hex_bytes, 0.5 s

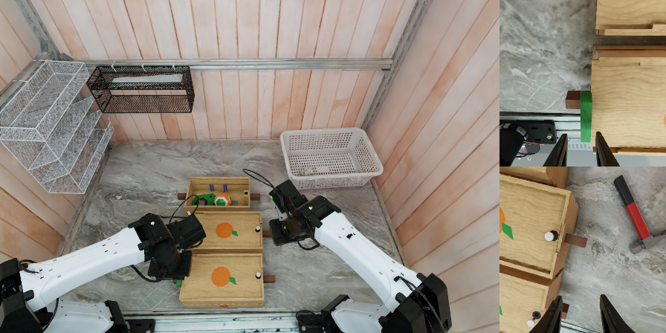R 93 732 341, -18 95 25, 96 12 26, 38. L -203 765 239, -2 100 -1, 100 2 0, 25. Camera 882, 0 77 63, 100 0 0

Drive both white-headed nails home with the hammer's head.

9FACEAA8C872AB35629758048088017EB804805B98
